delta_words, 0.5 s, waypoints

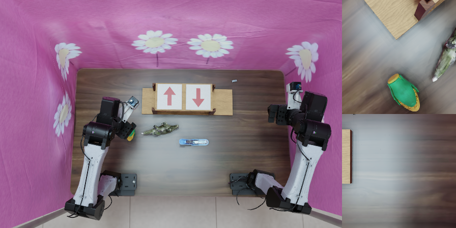R 411 1018 194, -2 90 44, 100 3 -1, 95. L -174 1079 163, 21 93 29, 77 2 -64, 67. Camera 1314, 0 99 17, 100 0 0

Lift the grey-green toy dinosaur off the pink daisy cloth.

L right 105 down 44 near 19 tipnear 2 cw 34 tipleft 1 close 1
